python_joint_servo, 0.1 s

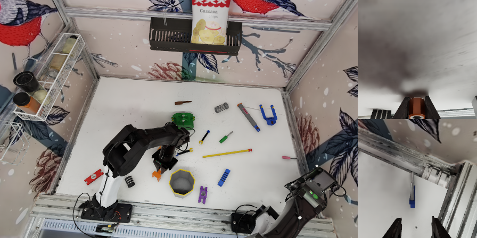R joints -47 41 31 -48 9 16, 113 -469 107, 22 -47 -85, -91 -41 0, 34. L joints -42 120 78 -72 6 -12, 189 107 16, -38 22 -90, -50 -87 0, 16. Camera -92 14 935, 53 3 -85, 8 -100 1
right.servo_j([-0.825, 0.715, 0.539, -0.840, 0.161, 0.280])
right.gripper.move(0.034)
left.servo_j([-0.741, 2.095, 1.366, -1.258, 0.105, -0.202])
left.gripper.move(0.016)

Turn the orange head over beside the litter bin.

left.servo_j([-0.740, 2.092, 1.371, -1.262, 0.106, -0.203])
left.gripper.move(0.000)
